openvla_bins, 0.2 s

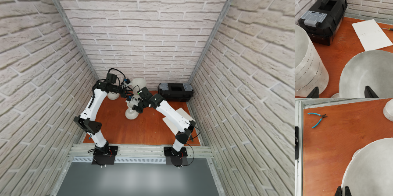R -110 82 654, -71 34 62, 17 -77 62, 4. L -132 -48 708, 81 15 56, 29 74 -61, 55. Camera 877, 1 -64 -77

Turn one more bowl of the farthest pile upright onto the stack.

128 128 128 128 128 128 0 136 133 140 131 130 127 76
